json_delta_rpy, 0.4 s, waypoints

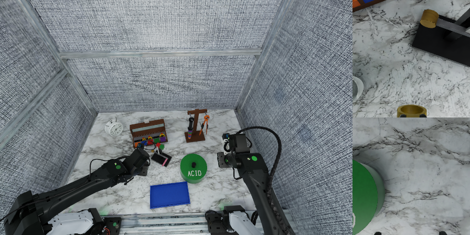R 237 -298 184, 46 2 -89, 3 -100 0, 49. L 247 109 117, 51 -11 -85, -18 -98 3, 12. Camera -61 -66 846, 66 -1 -76, -3 -100 -1

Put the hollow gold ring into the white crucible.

{"right": {"position": {"x": 10.5, "y": -6.5, "z": 16.7}, "rotation": {"roll": -0.2, "pitch": -5.7, "yaw": -2.0}, "grip": 0.54}, "left": {"position": {"x": 13.9, "y": 90.5, "z": -9.0}, "rotation": {"roll": 1.8, "pitch": -2.2, "yaw": 20.0}, "grip": 0.00}}
